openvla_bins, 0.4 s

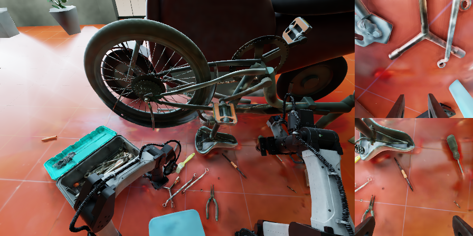R 383 122 663, 0 27 96, 100 -6 2, 94. L -96 330 772, -3 77 64, 65 50 -57, 29. Camera 887, -2 -69 -72

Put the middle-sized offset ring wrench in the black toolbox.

128 128 128 128 128 128 255 154 143 133 129 128 129 80
